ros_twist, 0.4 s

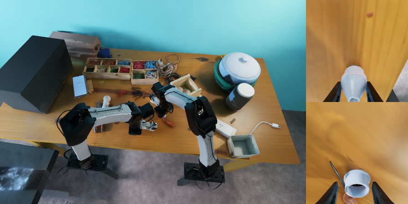R 318 -74 21, -1 1 -100, 72 -70 -1, 53. L 186 71 43, 0 0 -100, -100 -6 0, 38. Camera -133 -33 935, 50 3 -86, 8 -100 2

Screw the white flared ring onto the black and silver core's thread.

right_twist: {linear: {x: 0.000, y: 0.000, z: 0.000}, angular: {x: 0.00, y: 0.00, z: 0.00}}
right_gripper: {position: 0.039}
left_twist: {linear: {x: -0.001, y: 0.002, z: -0.001}, angular: {x: 0.00, y: 0.00, z: 0.00}}
left_gripper: {position: 0.058}
